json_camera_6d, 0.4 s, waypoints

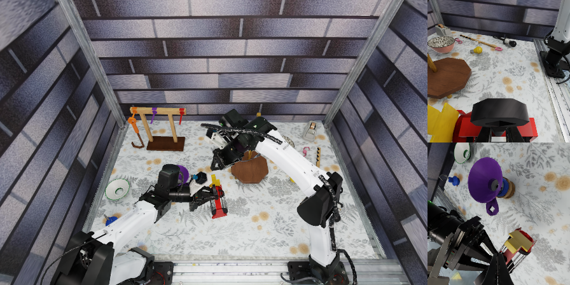R 0 89 768, -57 56 60, 64 -14 75, 2. L 3 188 777, 94 10 32, 15 73 -66, 16. Camera 893, 0 -63 -78
{"right": {"position": [0.000, 0.089, 0.768], "rotation": [-0.506, -0.816, 0.278, 0.643, -0.142, 0.752], "gripper": 0.002}, "left": {"position": [0.003, 0.188, 0.777], "rotation": [0.298, -0.675, -0.675, 0.152, 0.732, -0.664], "gripper": 0.016}}

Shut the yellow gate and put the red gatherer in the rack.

{"right": {"position": [-0.001, 0.089, 0.767], "rotation": [-0.507, -0.816, 0.278, 0.643, -0.143, 0.753], "gripper": 0.001}, "left": {"position": [0.007, 0.174, 0.769], "rotation": [0.278, -0.627, -0.728, 0.132, 0.776, -0.617], "gripper": 0.000}}
